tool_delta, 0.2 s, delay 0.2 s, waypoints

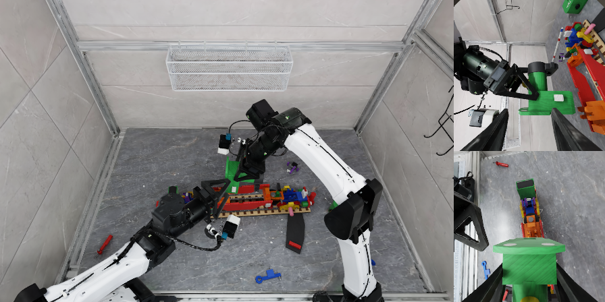R 39 641 456, -55 83 -4, 6 9 99, 60. L 0 627 378, 74 10 67, -6 99 -9, 61. Camera 888, 1 77 64, 100 -1 0

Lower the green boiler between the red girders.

R496506514497496483490 L500500500500500500501
